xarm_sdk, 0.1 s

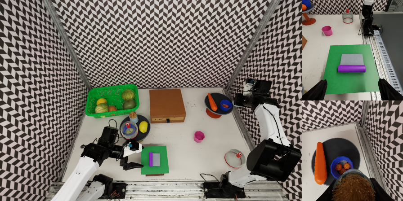R 413 -443 247, 68 -16 -72, -22 -98 0, 48. L 119 118 192, -1 -87 -49, -100 1 0, 81. Camera -111 55 892, 63 1 -77, 0 -100 -2
right.set_servo_cartesian([413.0, -443.2, 247.4, 179.8, -44.1, -12.6])
right.set_gripper_position(437)
left.set_servo_cartesian([118.6, 117.8, 191.9, 179.7, -60.6, -90.0])
left.set_gripper_position(733)

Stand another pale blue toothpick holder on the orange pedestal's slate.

right.set_servo_cartesian([448.4, -436.9, 243.0, 180.1, -40.8, -15.3])
right.set_gripper_position(29)
left.set_servo_cartesian([118.4, 117.8, 191.9, 179.6, -60.5, -89.9])
left.set_gripper_position(735)
